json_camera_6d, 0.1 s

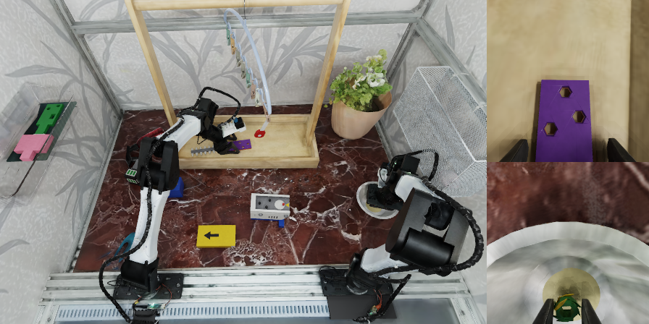R 449 136 906, 10 33 94, 97 19 -17, 21. L -33 -68 1057, 69 32 65, 17 80 -58, 63. Camera 867, -3 -56 -83
{"right": {"position": [0.449, 0.136, 0.906], "rotation": [0.237, -0.926, 0.294, 0.966, 0.192, -0.174], "gripper": 0.021}, "left": {"position": [-0.033, -0.068, 1.057], "rotation": [0.705, -0.506, -0.497, 0.167, 0.800, -0.576], "gripper": 0.063}}

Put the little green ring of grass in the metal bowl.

{"right": {"position": [0.449, 0.136, 0.906], "rotation": [0.237, -0.926, 0.296, 0.966, 0.191, -0.174], "gripper": 0.017}, "left": {"position": [-0.032, -0.073, 1.058], "rotation": [0.703, -0.498, -0.508, 0.168, 0.810, -0.562], "gripper": 0.064}}
